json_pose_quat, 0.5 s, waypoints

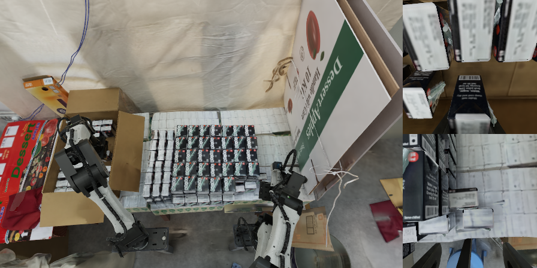R 174 -286 51, 50 -2 -86, -9 -100 -3, 67. L 359 424 17, 5 -4 -100, 100 3 5, 32. Camera -81 3 967, 49 -2 -87, -4 -100 0
{"right": {"position": [0.174, -0.286, 0.051], "rotation": [0.005, -0.964, 0.049, -0.261], "gripper": 0.067}, "left": {"position": [0.359, 0.424, 0.017], "rotation": [0.033, 0.698, 0.715, 0.002], "gripper": 0.032}}

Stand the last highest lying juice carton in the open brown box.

{"right": {"position": [0.172, -0.292, 0.036], "rotation": [-0.009, -0.965, 0.039, -0.260], "gripper": 0.068}, "left": {"position": [0.350, 0.426, -0.011], "rotation": [-0.001, 0.698, 0.716, -0.011], "gripper": 0.026}}
